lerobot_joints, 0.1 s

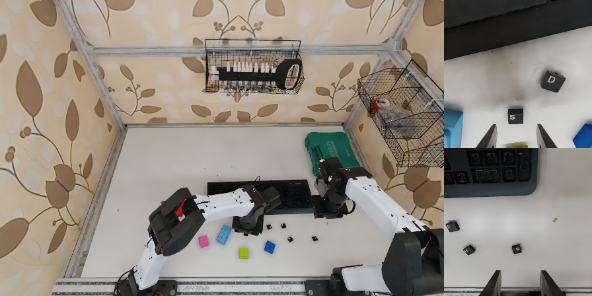R joints 6 80 57 -67 0 7, 220 -284 103, -1 1 -100, -1 -100 -1, 36. L joints -60 119 85 -55 0 -49, 194 -28 31, 0 -1 -100, -19 -98 1, 36. Camera -123 52 905, 63 1 -78, 0 -100 -1
{"right_j1.pos": 6.0, "right_j2.pos": 79.7, "right_j3.pos": 56.7, "right_j4.pos": -67.2, "right_j5.pos": 0.4, "right_j6.pos": 6.6, "right_grip.pos": 38, "left_j1.pos": -59.5, "left_j2.pos": 118.7, "left_j3.pos": 84.7, "left_j4.pos": -55.2, "left_j5.pos": -0.1, "left_j6.pos": -48.9, "left_grip.pos": 38}

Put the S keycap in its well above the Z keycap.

{"right_j1.pos": 6.0, "right_j2.pos": 79.7, "right_j3.pos": 56.7, "right_j4.pos": -67.2, "right_j5.pos": 0.4, "right_j6.pos": 6.6, "right_grip.pos": 39, "left_j1.pos": -59.5, "left_j2.pos": 120.7, "left_j3.pos": 85.2, "left_j4.pos": -55.4, "left_j5.pos": 0.1, "left_j6.pos": -48.8, "left_grip.pos": 38}
